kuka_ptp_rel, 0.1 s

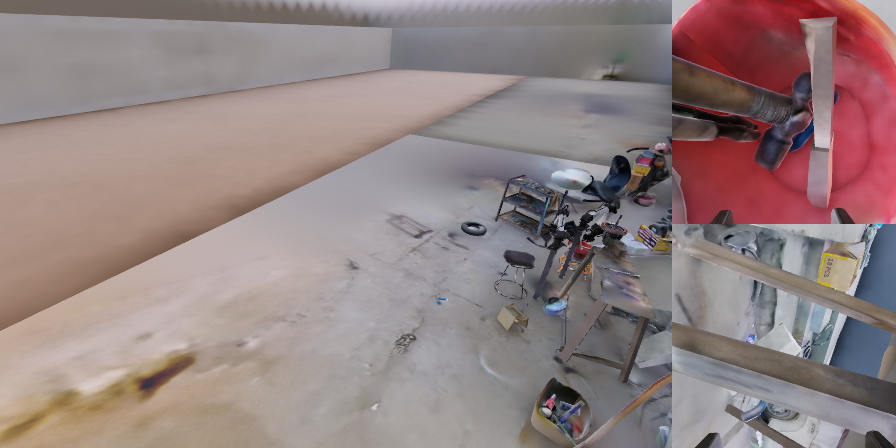R joints 115 147 73 -49 62 24, 14 13 607, 91 14 -40, 35 25 90, 69. L joints 67 158 42 31 -28 -63, 21 554 440, -39 26 -88, 72 68 -12, 46. Camera 933 -3725 2513, -70 52 -49, 59 80 0

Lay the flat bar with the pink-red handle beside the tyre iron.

R: GRIP(70.1)
L: PTP_REL {A1 3.24, A2 2.75, A3 0.04, A4 5.55, A5 3.25, A6 3.22}
L: GRIP(45.6)
